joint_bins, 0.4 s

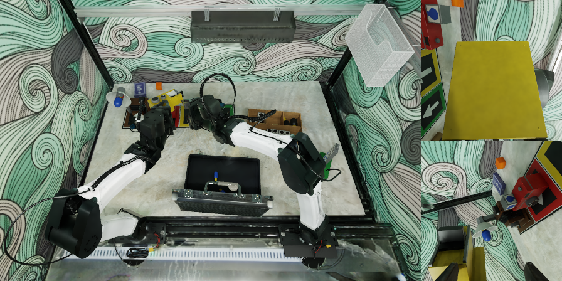R joints 47 117 90 6 4 99, 423 139 202, 68 63 -36, -36 -14 -92, 58. L joints -22 71 42 13 -19 -100, 395 205 236, 96 -4 -26, 27 6 96, 53. Camera -136 26 888, 52 2 -85, 1 -100 -2

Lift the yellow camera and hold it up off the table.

127 131 128 127 128 129 164 127 128 128 128 127 128 102
